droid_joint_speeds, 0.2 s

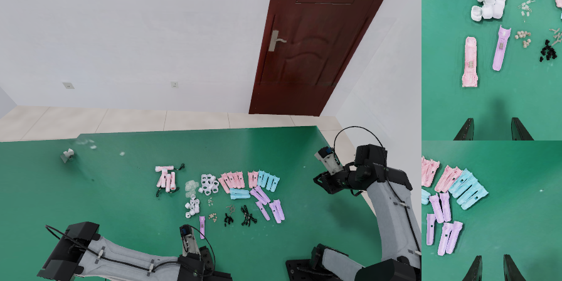R joints -24 63 62 -63 -23 -39, 254 -351 198, 53 19 -83, 35 -94 0, 24. L joints -101 75 48 -65 -33 -118, 53 104 95, 54 -7 -84, 21 -95 22, 39. Camera -93 70 807, 68 -3 -73, -5 -100 0

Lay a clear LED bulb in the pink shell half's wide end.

[0.00, 0.00, 0.00, 0.00, 0.00, 0.00, 0.74, -0.01, 0.01, 0.02, -0.02, 0.00, -0.02, 0.56]
